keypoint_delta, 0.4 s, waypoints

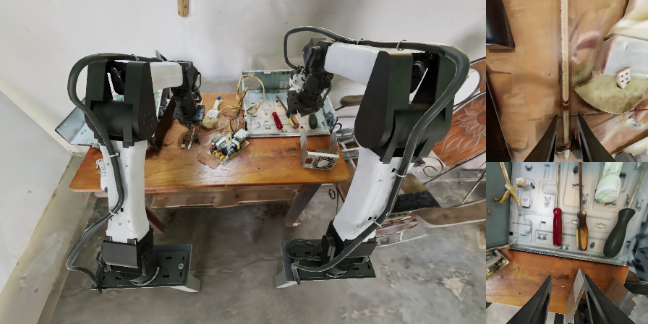R 190 453 528, -8 95 29, 98 2 20, 43. L -177 541 550, 1 99 16, 100 0 -6, 25. Camera 560, 2 81 58, 100 -2 0

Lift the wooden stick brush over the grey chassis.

R477452451486494510495500509 L500505498495500498504500497
